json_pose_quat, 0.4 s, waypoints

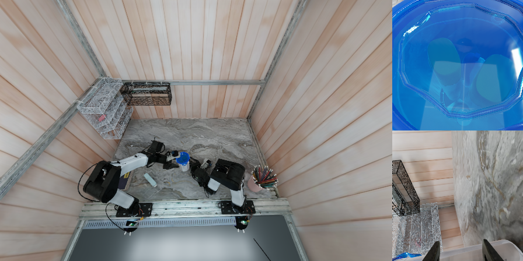R 279 -27 68, 89 40 -20, -21 -1 -98, 42. L 259 64 78, 6 -78 -62, -100 -6 -2, 55. Camera -122 -53 882, 64 -2 -77, -2 -100 0
{"right": {"position": [0.279, -0.027, 0.068], "rotation": [0.546, -0.632, 0.446, -0.322], "gripper": 0.042}, "left": {"position": [0.259, 0.064, 0.078], "rotation": [0.294, 0.651, -0.620, 0.324], "gripper": 0.055}}

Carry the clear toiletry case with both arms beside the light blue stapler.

{"right": {"position": [0.270, 0.000, 0.082], "rotation": [0.581, -0.637, 0.420, -0.283]}, "left": {"position": [0.256, 0.045, 0.104], "rotation": [0.328, 0.611, -0.629, 0.352], "gripper": 0.054}}
